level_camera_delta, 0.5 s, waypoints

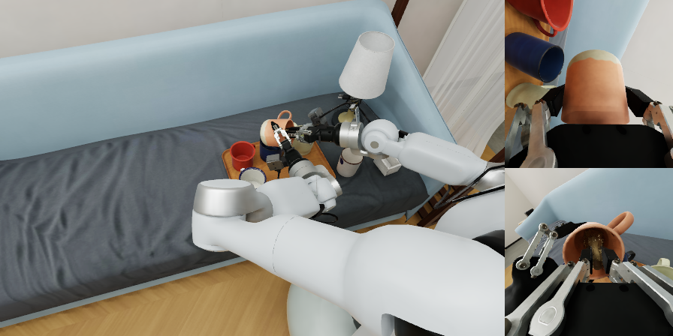R 101 770 647, -86 36 36, 48 34 81, 19. L 77 780 654, -32 21 92, -36 -93 9, 88. Camera 974, 0 84 55, 100 0 0

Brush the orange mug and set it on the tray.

R499499497541481483481 L501500500500501500460
